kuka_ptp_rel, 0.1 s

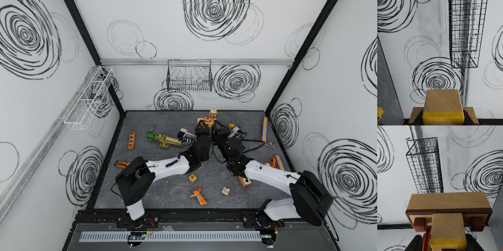R joints 40 81 43 41 26 94, 374 -75 283, 96 26 4, 2 9 -100, 42. L joints -55 100 64 34 -54 -89, 382 -4 281, 100 -1 -1, 1 -5 100, 32. Camera -126 65 886, 64 -1 -77, 0 -100 1

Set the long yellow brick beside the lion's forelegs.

R: PTP_REL {A1 -1.15, A2 -2.91, A3 -1.87, A4 -1.03, A5 -1.95, A6 0.16}
R: GRIP(43.0)
L: PTP_REL {A1 0.00, A2 -0.01, A3 -0.11, A4 -0.40, A5 0.34, A6 0.39}
L: GRIP(18.6)
